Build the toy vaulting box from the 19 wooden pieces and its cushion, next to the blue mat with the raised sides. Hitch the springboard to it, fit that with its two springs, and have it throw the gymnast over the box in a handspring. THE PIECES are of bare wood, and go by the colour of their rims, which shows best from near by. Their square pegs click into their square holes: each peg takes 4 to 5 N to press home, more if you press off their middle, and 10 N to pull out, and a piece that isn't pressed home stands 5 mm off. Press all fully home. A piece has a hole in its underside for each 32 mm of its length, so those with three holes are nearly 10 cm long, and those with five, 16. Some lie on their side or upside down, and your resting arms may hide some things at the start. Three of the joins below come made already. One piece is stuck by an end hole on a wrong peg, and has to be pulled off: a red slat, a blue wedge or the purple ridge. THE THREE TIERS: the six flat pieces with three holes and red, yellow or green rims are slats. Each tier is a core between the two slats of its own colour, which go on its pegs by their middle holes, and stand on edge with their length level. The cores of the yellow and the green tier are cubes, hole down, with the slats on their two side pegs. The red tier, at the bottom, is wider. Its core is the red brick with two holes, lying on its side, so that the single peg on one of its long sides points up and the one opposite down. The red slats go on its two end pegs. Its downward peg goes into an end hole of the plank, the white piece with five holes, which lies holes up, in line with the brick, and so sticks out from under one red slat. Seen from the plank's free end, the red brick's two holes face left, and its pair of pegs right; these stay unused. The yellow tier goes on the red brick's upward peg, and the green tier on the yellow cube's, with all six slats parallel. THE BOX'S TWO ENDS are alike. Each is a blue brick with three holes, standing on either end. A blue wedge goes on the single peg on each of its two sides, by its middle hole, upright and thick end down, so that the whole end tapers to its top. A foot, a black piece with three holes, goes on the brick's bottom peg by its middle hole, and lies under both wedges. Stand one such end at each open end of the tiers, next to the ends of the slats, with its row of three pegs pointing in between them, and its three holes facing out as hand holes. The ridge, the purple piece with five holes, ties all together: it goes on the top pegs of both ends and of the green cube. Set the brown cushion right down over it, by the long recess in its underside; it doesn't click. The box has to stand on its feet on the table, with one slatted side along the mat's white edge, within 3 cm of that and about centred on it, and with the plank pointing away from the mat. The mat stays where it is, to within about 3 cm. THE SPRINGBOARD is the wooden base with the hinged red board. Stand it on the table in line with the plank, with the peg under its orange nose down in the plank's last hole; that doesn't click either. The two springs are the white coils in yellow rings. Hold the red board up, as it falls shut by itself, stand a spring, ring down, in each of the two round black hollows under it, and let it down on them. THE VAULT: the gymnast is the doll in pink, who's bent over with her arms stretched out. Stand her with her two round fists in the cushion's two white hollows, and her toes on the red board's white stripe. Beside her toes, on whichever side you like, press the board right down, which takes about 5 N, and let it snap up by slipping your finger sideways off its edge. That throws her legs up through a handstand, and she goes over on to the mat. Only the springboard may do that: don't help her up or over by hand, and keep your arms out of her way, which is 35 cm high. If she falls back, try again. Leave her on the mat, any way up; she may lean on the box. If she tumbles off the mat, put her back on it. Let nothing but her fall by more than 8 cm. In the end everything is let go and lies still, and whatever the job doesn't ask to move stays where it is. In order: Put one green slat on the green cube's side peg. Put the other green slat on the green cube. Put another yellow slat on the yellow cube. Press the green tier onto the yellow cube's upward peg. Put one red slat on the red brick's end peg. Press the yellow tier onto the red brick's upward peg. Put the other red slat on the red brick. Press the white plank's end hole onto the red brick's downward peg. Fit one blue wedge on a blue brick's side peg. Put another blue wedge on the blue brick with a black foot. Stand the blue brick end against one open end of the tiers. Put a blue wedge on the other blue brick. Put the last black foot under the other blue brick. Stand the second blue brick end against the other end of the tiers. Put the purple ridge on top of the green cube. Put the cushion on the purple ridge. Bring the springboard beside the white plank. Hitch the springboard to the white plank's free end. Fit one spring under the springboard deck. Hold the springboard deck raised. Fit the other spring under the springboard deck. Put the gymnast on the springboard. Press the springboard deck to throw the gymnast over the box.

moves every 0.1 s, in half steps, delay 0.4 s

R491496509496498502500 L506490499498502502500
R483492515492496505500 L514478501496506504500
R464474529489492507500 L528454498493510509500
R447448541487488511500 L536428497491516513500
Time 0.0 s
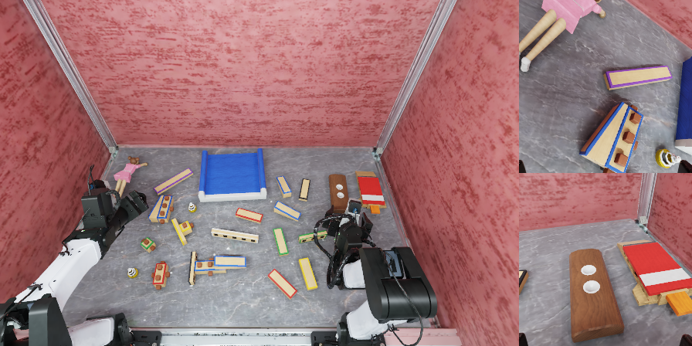C549 R571695378531521593595500468095 L399687379498561579583457535096

R427424536479484516500 L547406486486520519500
R418422523467484517500 L554396471482522524500
R415426497457484516500 L556398451476524526500
R420436477451484514500 L553408437472524528500
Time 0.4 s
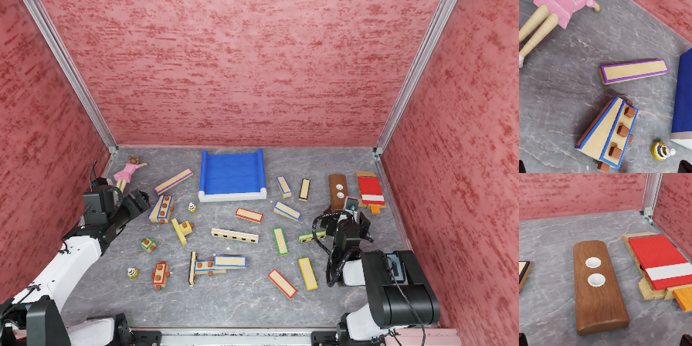C549 R566693381527527592596499472095 L403682379501564577586460533096

R430444452447488511500 L544418422471524531500
R436442437447488509500 L541424416469524533500
R443434423448490506500 L535430411467526535500
R450426412452492506500 L530434409467526537500
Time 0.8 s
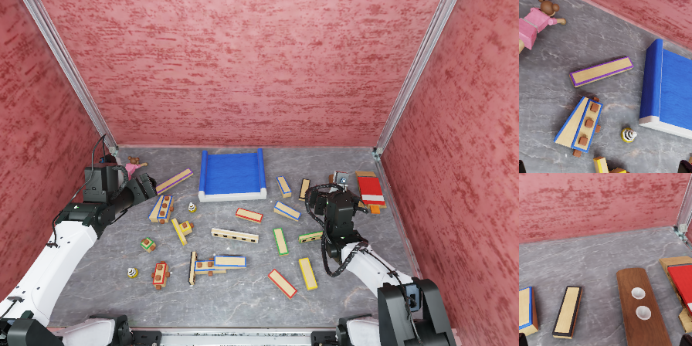C549 R552674386515536592598504482095 L414661378505567574593469521096

R462434409458494504500 L515458420471520535500
R472442410462496501500 L504480431474516530500
R481456417464498499500 L493496444476510526500
R485454421466498497500 L490502459480506522500
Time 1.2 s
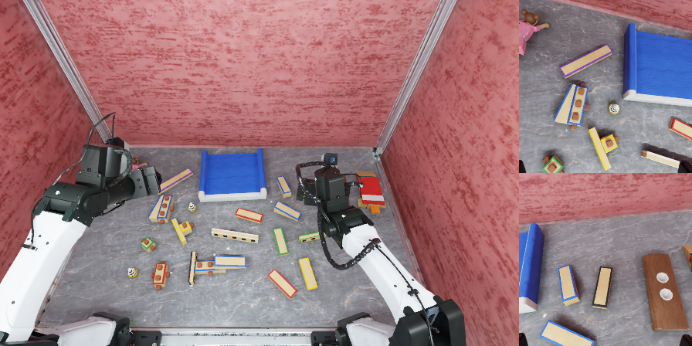C549 R540660380506555583599505489095 L424643368508573568598483507096

R486460429467498495500 L491500471487504517500
R490466435469500495500 L492500477491504513500
R497476442473502494500 L492500483493502511500
R502480450477502494500 L493498489495502508500
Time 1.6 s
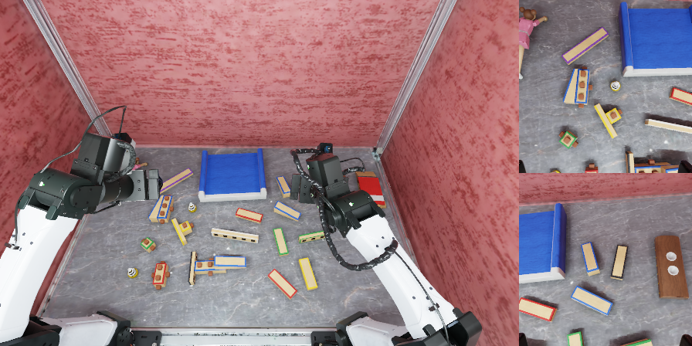C549 R534648370501566576600505494095 L426637361505579561600493500096

R504484455481502494500 L494502495497500508500
R503484464486502495500 L492504497497500506500
R503484468488504495500 L494502497499500506500
R504486474490504495500 L494502499499500506500
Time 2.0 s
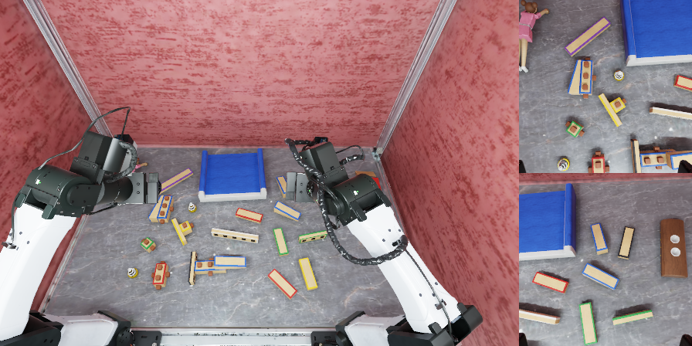C549 R530641363500574568600504497095 L426636358504581559600496498096

R506488477494504497500 L494502499
R508488479494504497500 L494502499
R508484479496504496500 L494502499
R504480482496502496500 L494502499
